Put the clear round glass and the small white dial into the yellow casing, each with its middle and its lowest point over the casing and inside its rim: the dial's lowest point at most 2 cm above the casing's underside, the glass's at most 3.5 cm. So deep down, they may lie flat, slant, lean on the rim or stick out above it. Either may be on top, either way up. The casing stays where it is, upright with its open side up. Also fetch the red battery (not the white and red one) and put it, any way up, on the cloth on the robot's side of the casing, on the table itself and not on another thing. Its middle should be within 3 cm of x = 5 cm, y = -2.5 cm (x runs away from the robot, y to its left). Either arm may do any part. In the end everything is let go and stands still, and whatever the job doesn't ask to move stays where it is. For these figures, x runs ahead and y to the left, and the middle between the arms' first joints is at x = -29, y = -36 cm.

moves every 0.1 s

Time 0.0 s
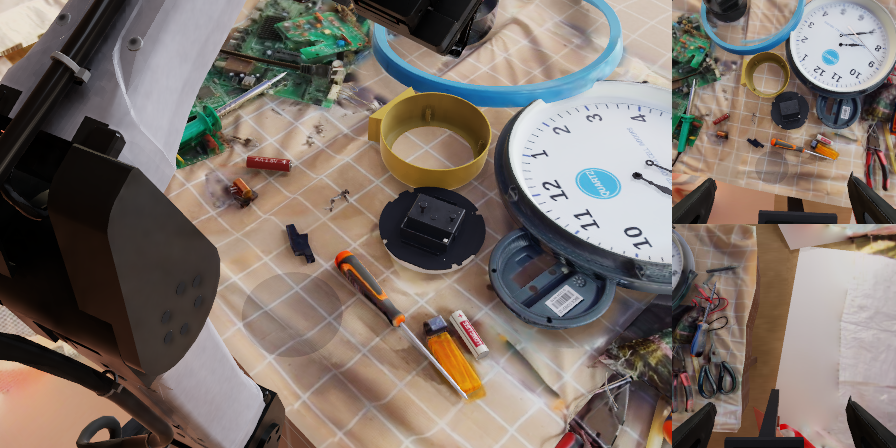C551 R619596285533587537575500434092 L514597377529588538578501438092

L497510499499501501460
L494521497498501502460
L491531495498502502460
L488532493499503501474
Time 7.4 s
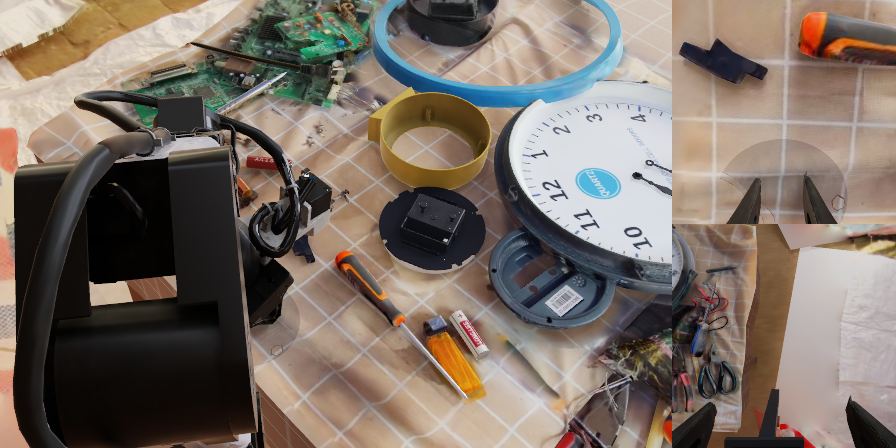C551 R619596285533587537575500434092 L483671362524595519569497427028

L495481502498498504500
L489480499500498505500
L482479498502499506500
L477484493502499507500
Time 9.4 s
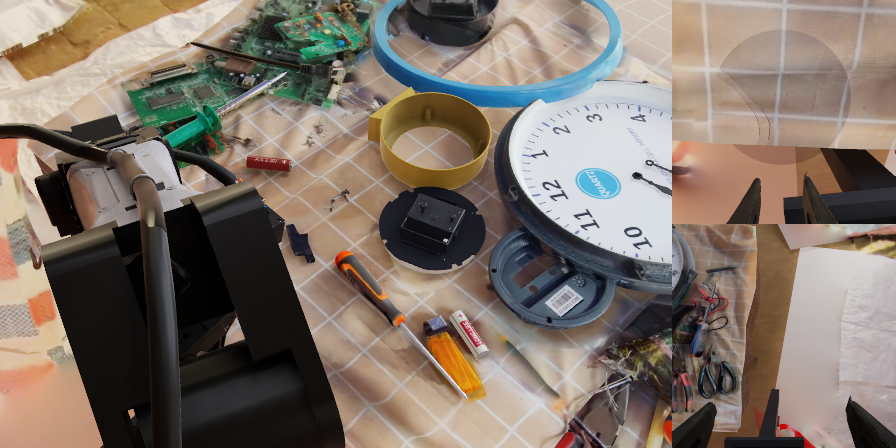C551 R619596285533587537575500434092 L471667351515598511569497428028

L496499499
L497499499
L498499500
hold
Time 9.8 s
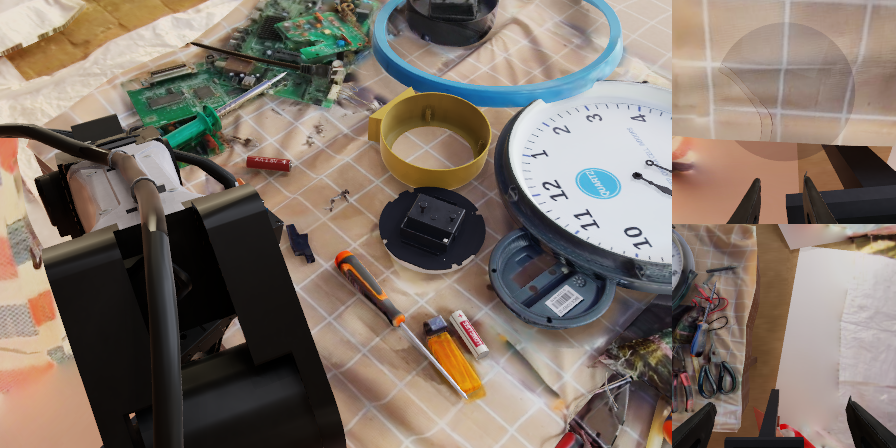C551 R619596285533587537575500434092 L470667350513599511569498428028

hold
hold
hold
L502500499501500499540
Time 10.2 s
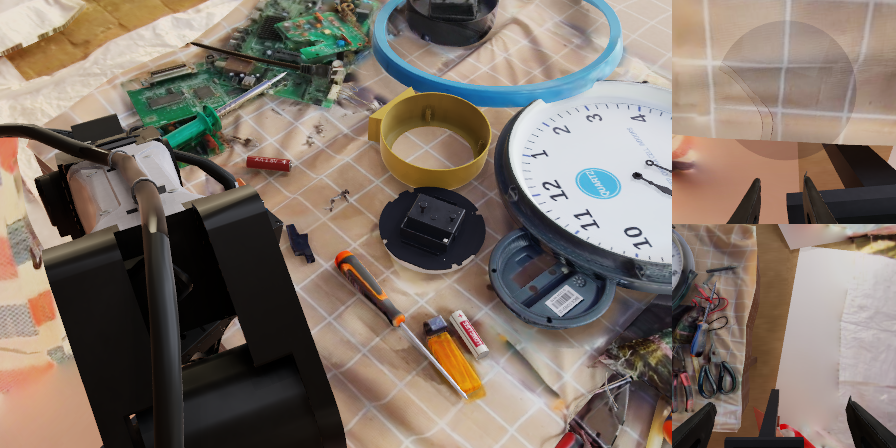C551 R619596285533587537575500434092 L470667350513599511569499428038

L504501499502500498540
L505502498503500497540
L507503497503500495525
L508503498503500494513
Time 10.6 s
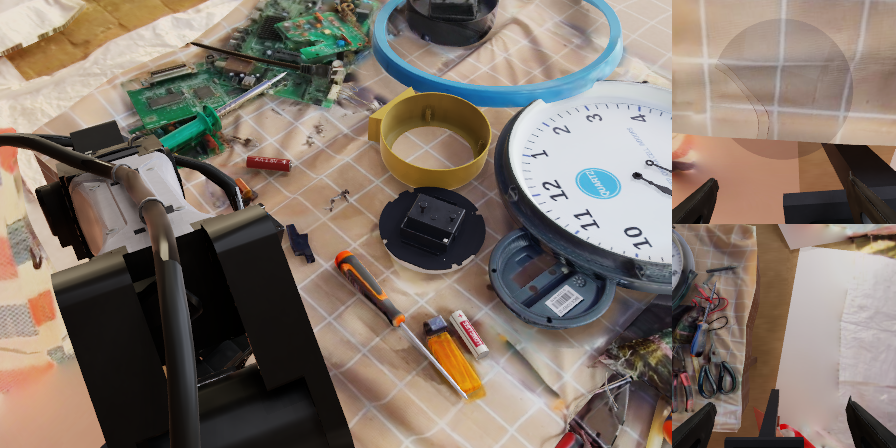C551 R619596285533587537575500434092 L470668349513598513569500428090

L508504499503500494500
L507507500503500495500
L506509501503500496500
L505507501502500496500
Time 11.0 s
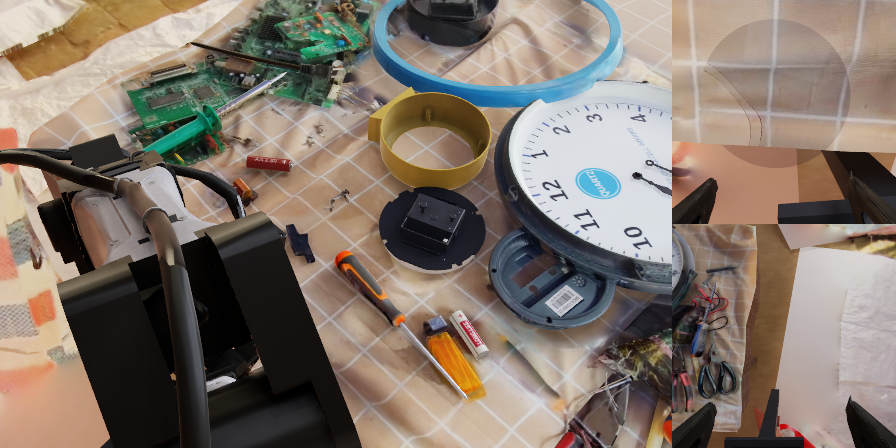C551 R619596285533587537575500434092 L471670349515598514569500428090

L505506501501500497500
L504507502501500497500
L504508501500500497500
L504508502499500496500
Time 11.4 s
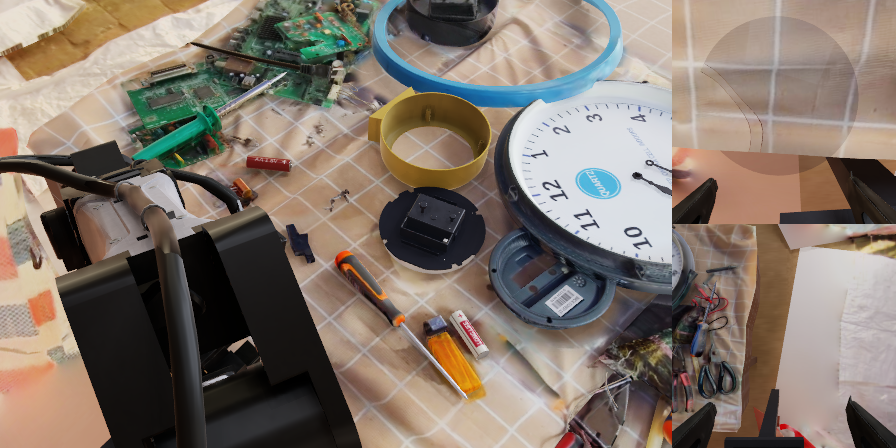C551 R619596285533587537575500434092 L471671350515598515569501428090

L503507504500500496500
L503505504500500497500
L504503502500500497500
L504502501500500497500
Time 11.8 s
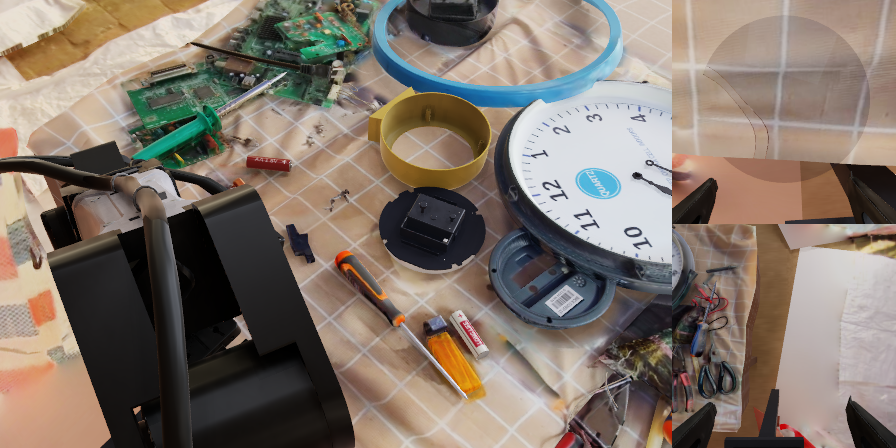C551 R619596285533587537575500434092 L470672351515598515569501428090

L504502501500500497500
L504502501500500497500
L504502500
L503501500
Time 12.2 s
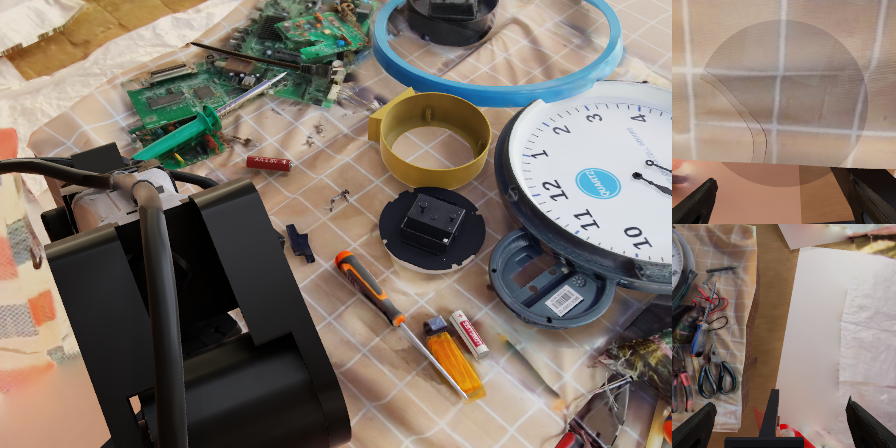C551 R619596285533587537575500434092 L471673351516597515569500428090

L502501500
hold
hold
hold
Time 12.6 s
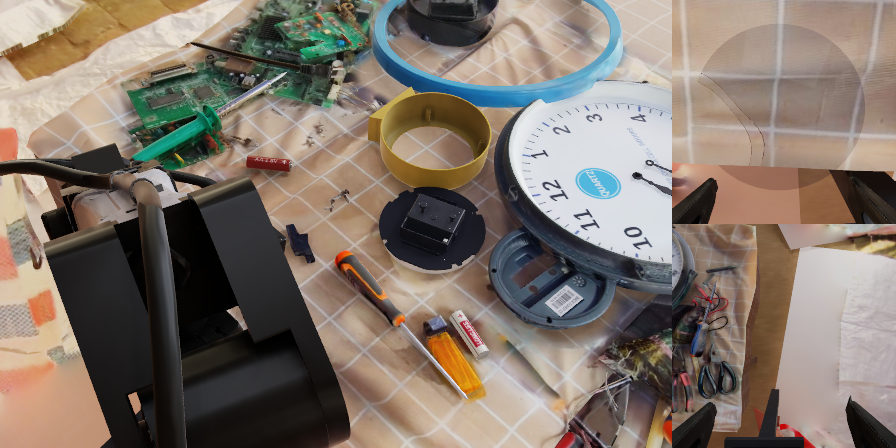C551 R619596285533587537575500434092 L471673351518597515569499428090

hold
L502500503
L503500506
L503500506
L503499507
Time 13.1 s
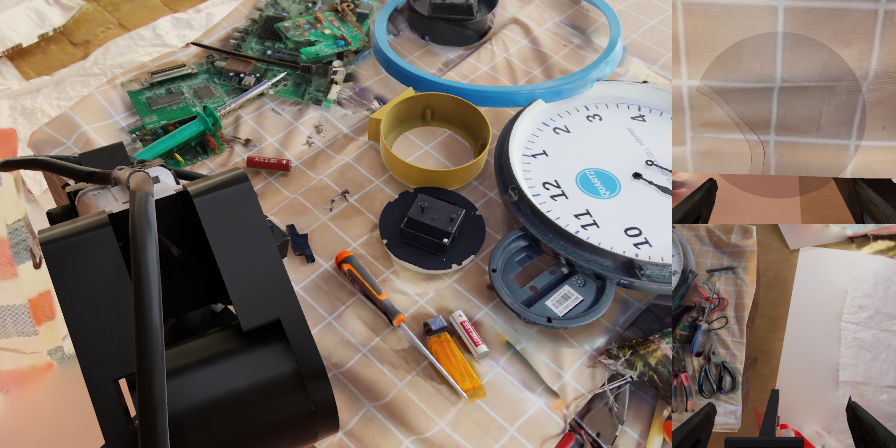C551 R619596285533587537575500434092 L472674352518597515569498427090

L504499508
L504498509
L503497506
L502497504
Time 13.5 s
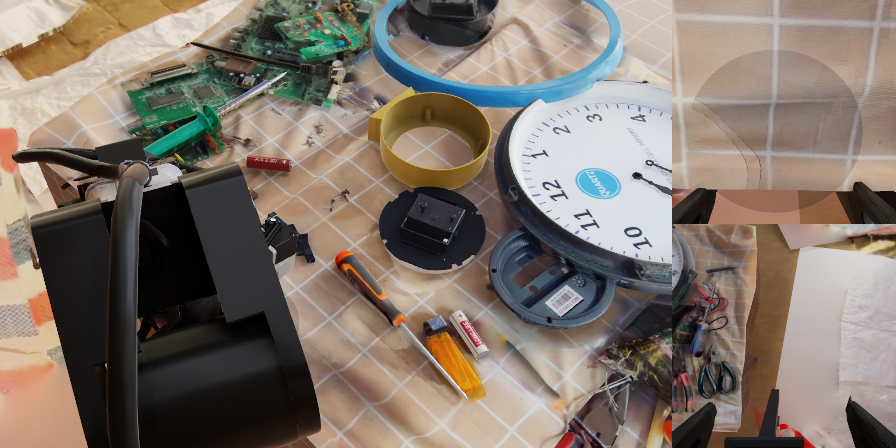C551 R619596285533587537575500434092 L474674353519597514568497427090

L501497504
L500497504
L498497504
L498497504
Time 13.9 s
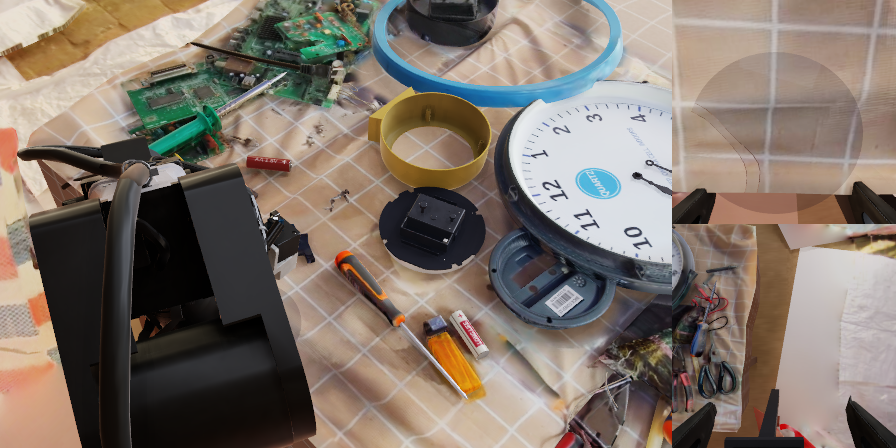C551 R619596285533587537575500434092 L475674353519597514569497428090

L498497504
L498497503
L497497503
L497497503
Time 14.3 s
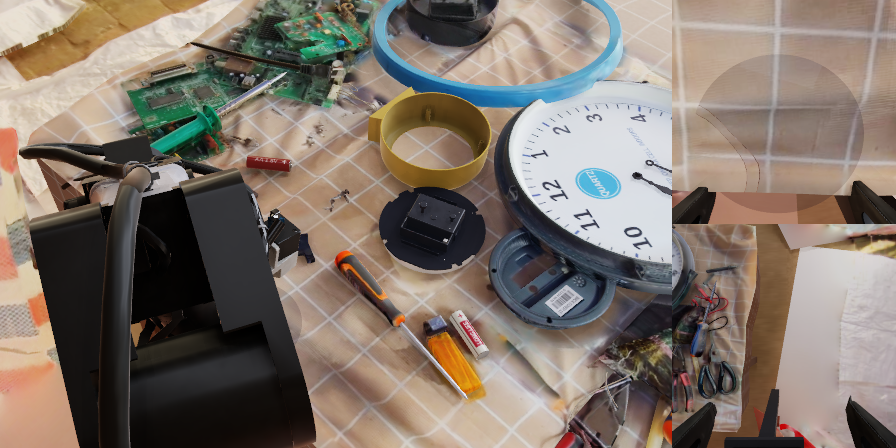C551 R619596285533587537575500434092 L475674353518597515570498428090

L498498502
L498498502
L498498502
L499498502
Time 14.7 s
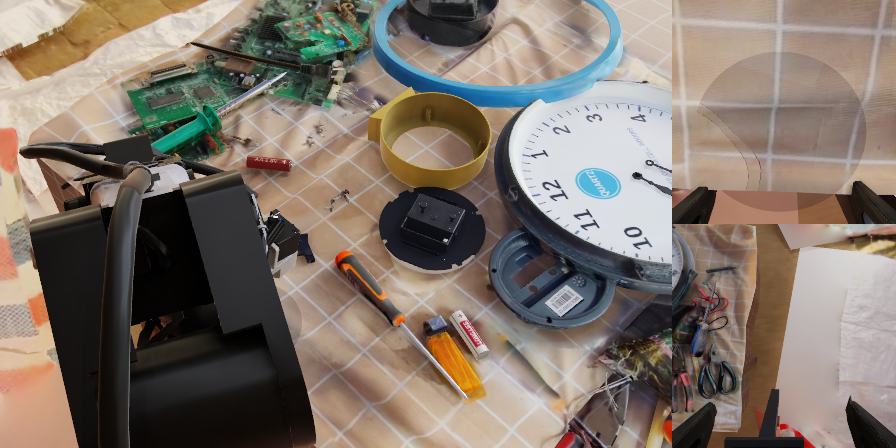C551 R619596285533587537575500434092 L475674353518597515570498428090

L499498502
L499498502
hold
hold
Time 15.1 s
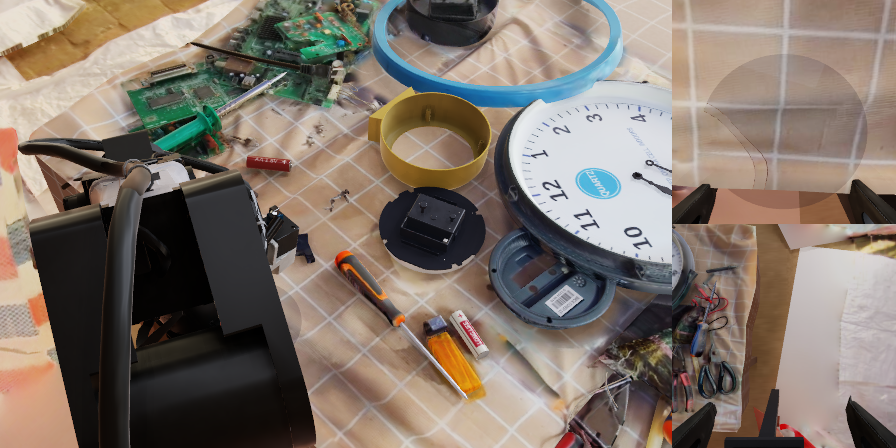C551 R619596285533587537575500434092 L474673354517597516570499428090

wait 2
L500500499500500500495
L500500499500500500495
L500500500500500500494
L500501500500500500494
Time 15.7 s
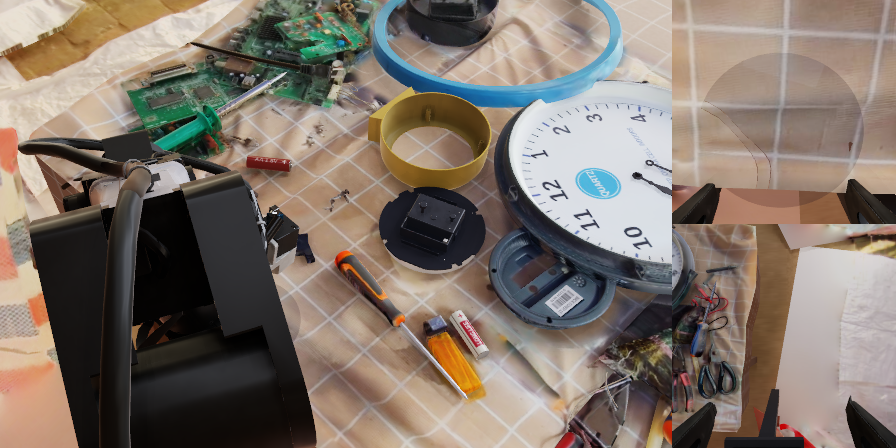C551 R619596285533587537575500434092 L474673354517597516570499428085

L500501500500500499494
L500501499500500499495
L501501499500500500495
L501501500500500500507
hold
